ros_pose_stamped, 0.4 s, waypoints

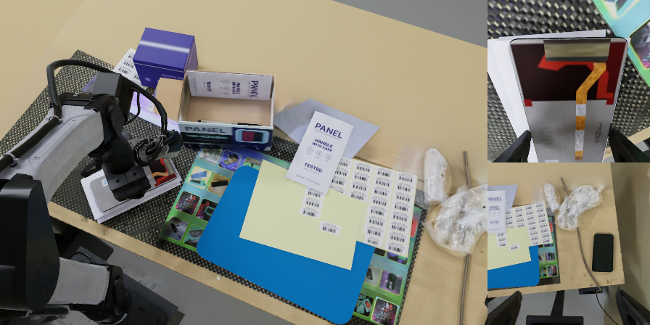R 273 -271 307, 47 1 -88, 2 -100 0, 92. L 209 328 41, -1 -1 -100, -56 -83 1, 72. Camera 69 -6 780, 35 20 -92, 50 -87 0
right_pose: {position: {x: 0.2735, y: -0.2710, z: 0.3068}, orientation: {x: -0.970, y: -0.008, z: -0.245, w: 0.002}}
right_gripper: {position: 0.0918}
left_pose: {position: {x: 0.2093, y: 0.3276, z: 0.0409}, orientation: {x: 0.956, y: -0.293, z: -0.001, w: 0.007}}
left_gripper: {position: 0.0718}

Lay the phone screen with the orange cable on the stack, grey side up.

right_pose: {position: {x: 0.2736, y: -0.2709, z: 0.3069}, orientation: {x: -0.969, y: -0.007, z: -0.245, w: 0.002}}
left_pose: {position: {x: 0.2090, y: 0.3289, z: 0.0421}, orientation: {x: 0.956, y: -0.292, z: -0.002, w: 0.001}}
left_gripper: {position: 0.0856}
